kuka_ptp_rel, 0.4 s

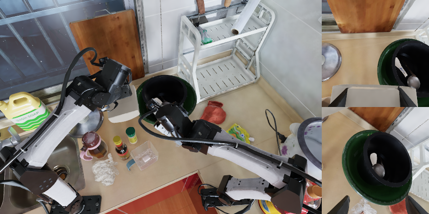R joints 55 70 65 -36 33 -11, 272 -80 253, 80 21 -56, 52 -70 49, 73. L joints -41 96 110 -67 -27 -46, 354 99 312, 70 0 -71, 16 -97 17, 60. Camera -112 -47 875, 55 -2 -83, -5 -100 -1

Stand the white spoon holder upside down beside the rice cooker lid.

R: PTP_REL {A1 5.69, A2 -6.02, A3 -7.75, A4 10.62, A5 3.26, A6 -15.98}
R: GRIP(73.0)
L: GRIP(49.8)
